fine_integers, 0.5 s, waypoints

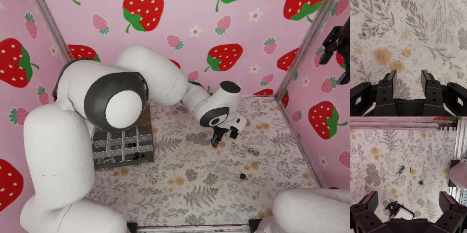R 321 -385 519, 0 0 -100, -100 -1 0, 85. L 372 -134 101, -1 -1 -100, -82 57 0, 35. Camera -114 53 866, 64 0 -77, -2 -100 -2
32118,-38532,51888,22297,-22066,2,8494,37150,-13353,10112,14545,-27737,43,3504

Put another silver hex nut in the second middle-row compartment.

32116,-38540,51899,22307,-22077,15,8500,36862,-31182,6817,18750,-25169,-88,3496
